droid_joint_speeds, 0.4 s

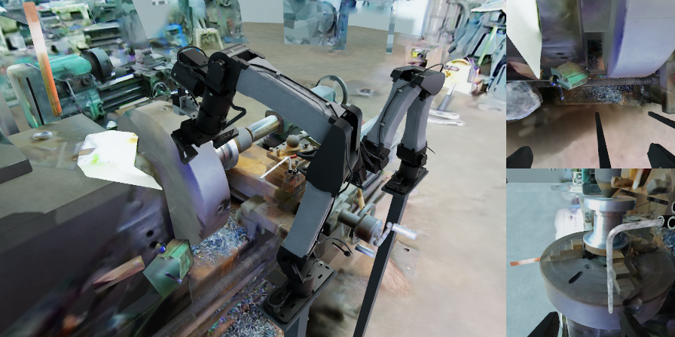R joints 80 102 43 33 72 115, 220 21 1221, 98 10 -15, -15 -1 -99, 49. L joints 12 77 99 -85 6 12, 275 356 1385, 44 0 -90, -1 -100 -1, 92. Camera -275 763 1787, 57 -60 -56, -73 -68 0

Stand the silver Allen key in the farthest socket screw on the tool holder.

[0.00, 0.00, 0.00, 0.00, 0.00, 0.00, 0.45, 0.00, 0.00, 0.00, 0.00, 0.00, 0.00, 0.00]
